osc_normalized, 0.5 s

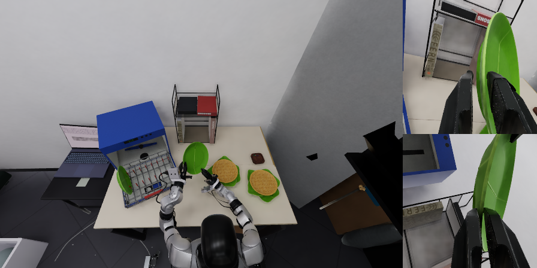R 395 38 214, 55 68 48, -33 -35 88, 6. L 387 140 308, 98 -18 1, -17 -93 33, 14. Camera -46 71 1051, 65 -3 -76, -4 -100 1

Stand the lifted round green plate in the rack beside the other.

[0.001, 0.003, -0.005, -0.005, 0.003, 0.001, 1.00, 0.003, -0.006, 0.001, -0.001, -0.004, 0.005, 1.00]
